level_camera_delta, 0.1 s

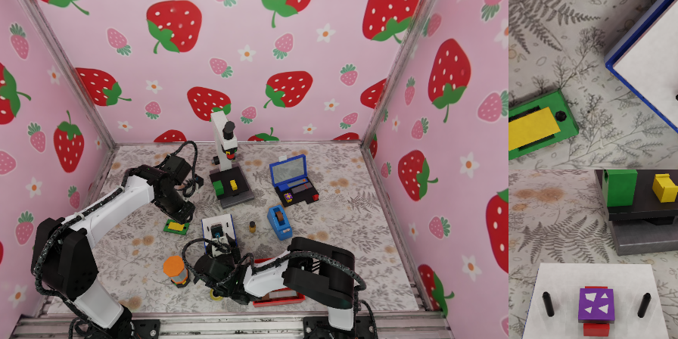R -113 800 383, -22 36 91, 97 -2 24, 41. L -229 760 444, 10 98 15, 82 0 -57, 42. Camera 884, 0 77 64, 100 1 0

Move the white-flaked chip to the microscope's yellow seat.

R498496501501502501501 L500500500500500500499
